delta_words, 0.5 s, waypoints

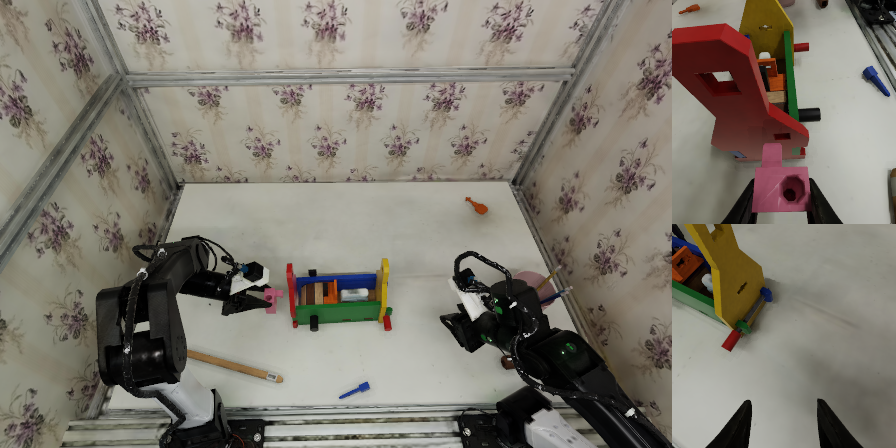R 252 723 354, -38 69 61, 85 1 52, 47. L -160 755 413, 84 54 7, 4 7 -100, 34. Camera 875, 0 77 64, 100 0 0

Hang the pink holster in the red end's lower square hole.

R right 0 tipaway 0 open 1 L right 8 down 20 near 6 tipnear 4 tipright 3 close 13
